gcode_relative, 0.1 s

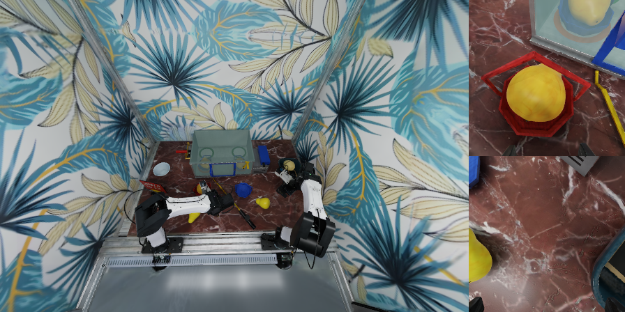R 267 -353 139, 36 24 -90, 63 -77 5, 92. L 248 91 94, 71 32 -63, 45 -89 5, 48. Camera -105 -34 923, 60 -4 -80, -3 -100 3

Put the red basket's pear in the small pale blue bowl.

T1 G91 G1 X-7.2 Y5.6 Z-3.6 A-0.2 B0.5 C2.3 S92.7
T2 G91 G1 X0.0 Y0.0 Z0.0 A0.0 B0.0 C0.0 S48.3
